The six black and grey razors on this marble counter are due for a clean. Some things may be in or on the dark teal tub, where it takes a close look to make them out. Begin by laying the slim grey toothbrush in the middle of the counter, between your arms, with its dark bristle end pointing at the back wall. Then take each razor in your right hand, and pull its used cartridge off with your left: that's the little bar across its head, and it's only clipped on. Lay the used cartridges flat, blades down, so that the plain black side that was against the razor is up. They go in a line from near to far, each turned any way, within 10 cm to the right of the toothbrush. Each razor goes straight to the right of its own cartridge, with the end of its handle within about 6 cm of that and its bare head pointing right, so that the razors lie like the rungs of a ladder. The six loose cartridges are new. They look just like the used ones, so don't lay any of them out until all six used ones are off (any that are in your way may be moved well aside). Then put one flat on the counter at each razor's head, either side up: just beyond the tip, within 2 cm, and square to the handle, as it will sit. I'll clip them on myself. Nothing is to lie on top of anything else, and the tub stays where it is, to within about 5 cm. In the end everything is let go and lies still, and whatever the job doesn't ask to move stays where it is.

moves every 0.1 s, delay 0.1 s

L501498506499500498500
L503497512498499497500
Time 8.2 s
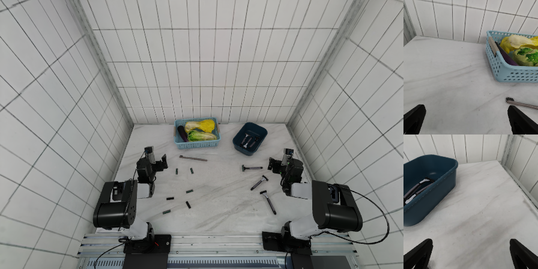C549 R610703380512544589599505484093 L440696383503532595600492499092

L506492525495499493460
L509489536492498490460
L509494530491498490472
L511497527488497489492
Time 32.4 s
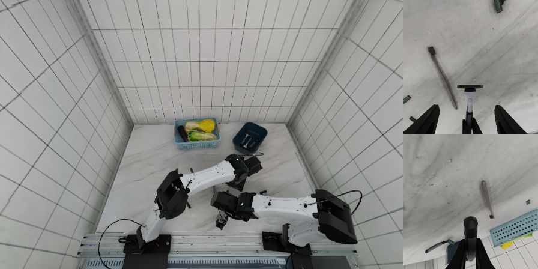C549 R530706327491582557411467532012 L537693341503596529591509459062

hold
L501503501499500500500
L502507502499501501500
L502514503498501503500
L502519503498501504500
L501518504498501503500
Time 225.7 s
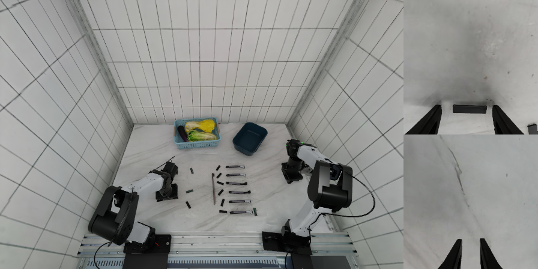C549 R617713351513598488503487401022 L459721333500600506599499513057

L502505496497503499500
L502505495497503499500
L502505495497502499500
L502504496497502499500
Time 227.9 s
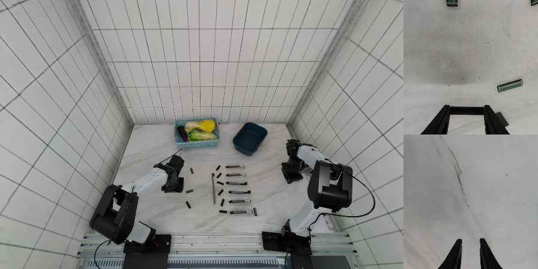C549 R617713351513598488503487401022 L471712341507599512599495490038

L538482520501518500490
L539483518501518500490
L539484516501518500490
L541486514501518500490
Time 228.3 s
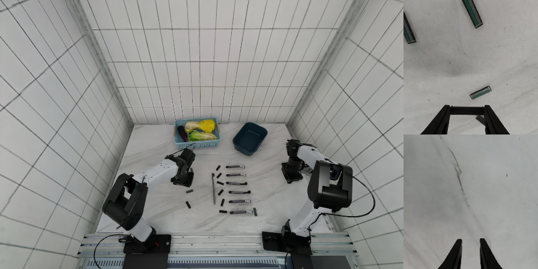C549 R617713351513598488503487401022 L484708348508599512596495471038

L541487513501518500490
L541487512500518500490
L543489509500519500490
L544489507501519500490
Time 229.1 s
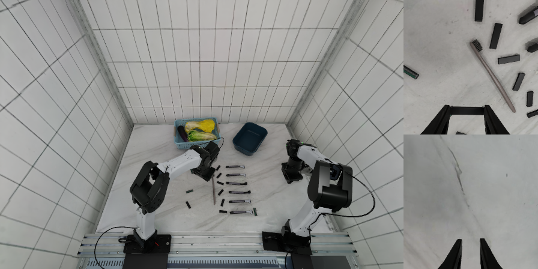C549 R617713351513598488503487401022 L510705354512599510579497439038

L545495497500519500490
L545496493501519501490
L544497492501518500490
L544498489501518500490
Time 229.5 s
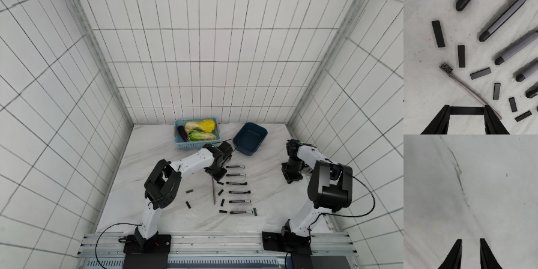C549 R617713351513598488503487401022 L525704353513599508566497425038

L543500488500518500490
L542500488500518500490
L542502484500519500490
L541503480500519500490
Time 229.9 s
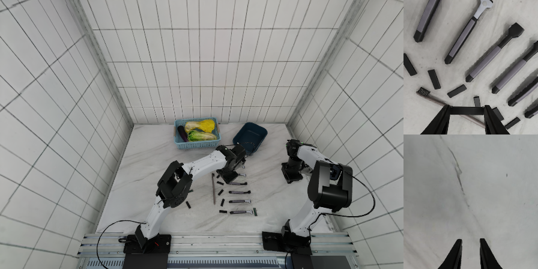C549 R617713351513598488503487401022 L538706350514599507551498414038

L540503479500518500490
L540504476501518500490
L539505475501518500490
L537506474500518500490
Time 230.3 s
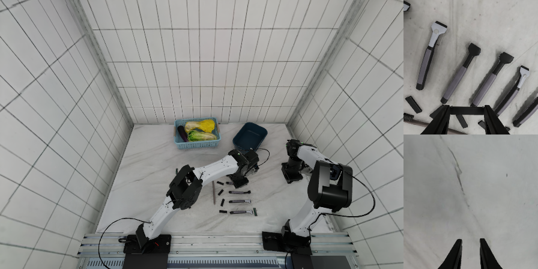C549 R617713351513598488503487401022 L551708343515599505535499406038

L536507472500519500490
L534509471500519500490
L530509470500518501490
L521505478500512500490
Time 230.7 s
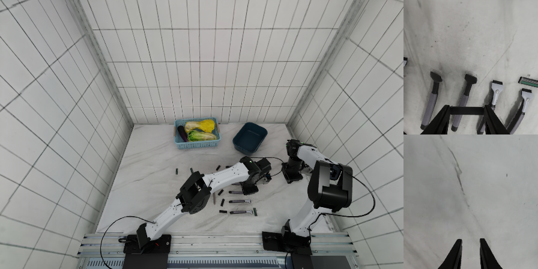C549 R617713351513598488503487401022 L562711335516599503517500401038

L516506481500510500490
L512506483499509501490
L515507485499509500490
L514508485499508500490
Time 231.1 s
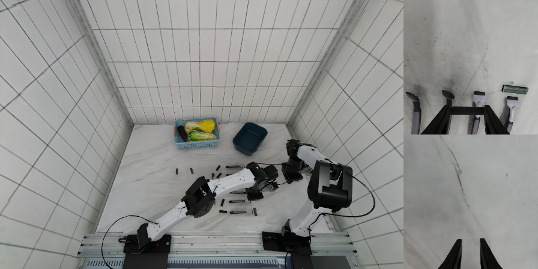C549 R617713351513598488503487401022 L567714331516599502508501400038

L509509485499506501490
L507507487499505501490
L507506491499504500490
L507506493499503500490
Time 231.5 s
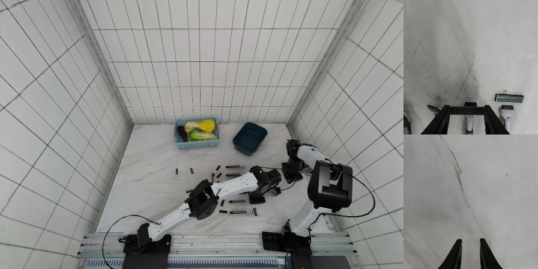C549 R617713351513598488503487401022 L569717327514599501502501400038

L506506494
L505507494
L504505494
L504505495
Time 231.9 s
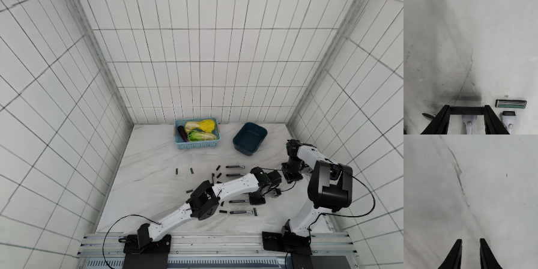C549 R617713351513598488503487401022 L569719327513599501502500400038

L504503495
L504502495
L504502495
L503502495
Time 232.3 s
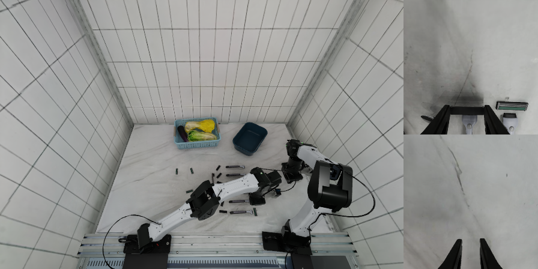C549 R617713351513598488503487401022 L569719327514599501502500400038

L503502495
L502502496
L501502498
L500502500
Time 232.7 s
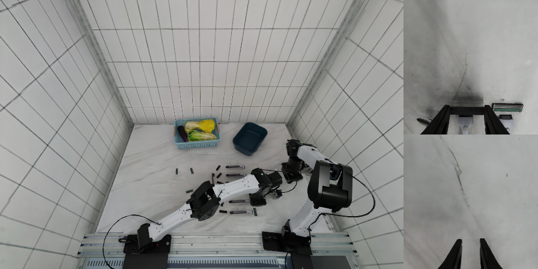C549 R617713351513598488503487401022 L570719326515599500500500400038

L499502501
L499502501
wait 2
L499501501500500501514
L499501500500500501508
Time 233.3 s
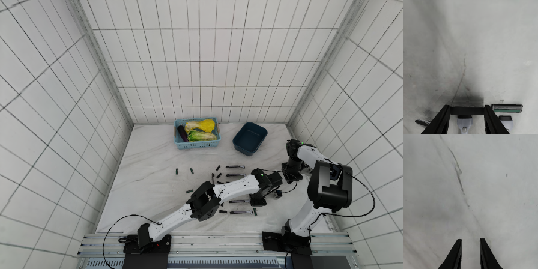C549 R617713351513598488503487401022 L570720326514599500500500400038

L500500501500500501507
L501496501
L501494501
L500495501
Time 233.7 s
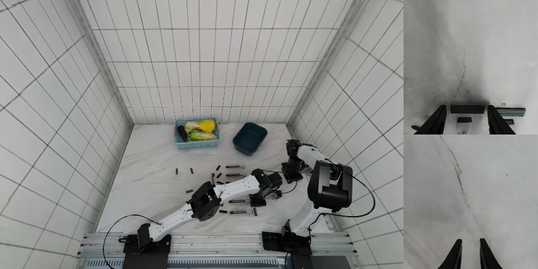C549 R617713351513598488503487401022 L570721326513599499500499400046

L499496500
L500493501
L500491501
L500483502501500497500
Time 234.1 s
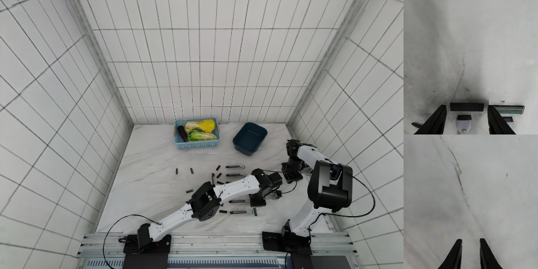C549 R617713351513598488503487401022 L570719326513599499500499400046

L498478504501499497500
L492470510502500496512
L489457518502500494512
L483451528503499494507
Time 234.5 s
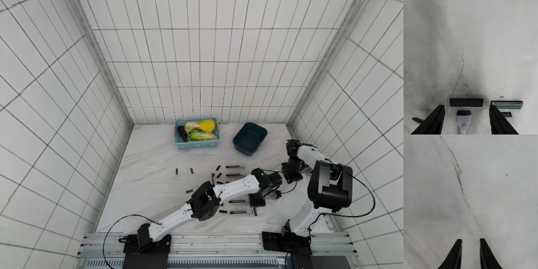C549 R617713351513598488503487401022 L567718326512599499499499400057

L481451535503499494500
L478460532502500496500
L474467528
L473469525
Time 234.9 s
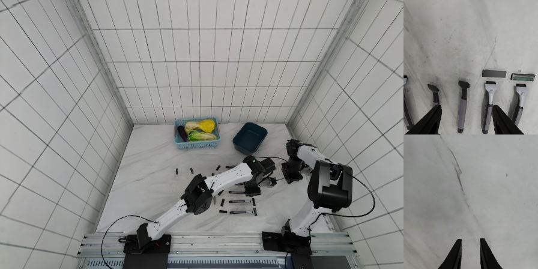C549 R617713351513598488503487401022 L561708338516599501502501400057

L472467525
L470466526
L469466526501501497500
L468466525501501497500
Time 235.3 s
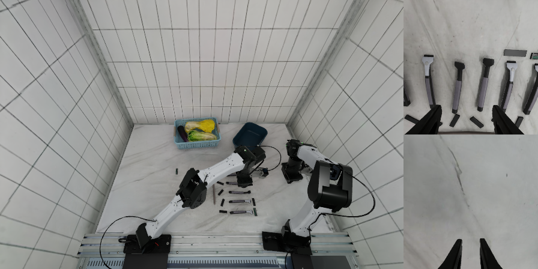C549 R617713351513598488503487401022 L552702348515599501502501400057

L467467524501501497500
L467469523501502497500
L465472521501502498500
L464474520501502498500
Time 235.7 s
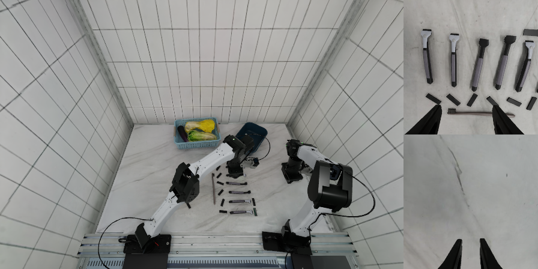C549 R617713351513598488503487401022 L543697356516599502503501400057

L463475519501502498500
L463476519501502497500
L462478519501502497500
L461480518501502497500
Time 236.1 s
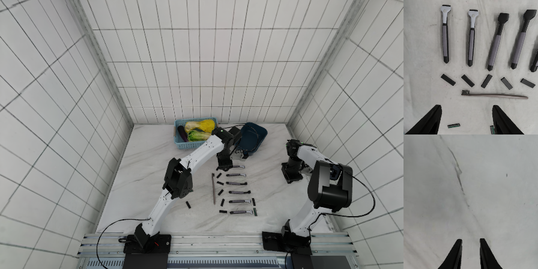C549 R617713351513598488503487401022 L531693364515599502504501400057

L462482517502502497500
L462484515502502496500
L462486514503503496500
L463487515504503495500
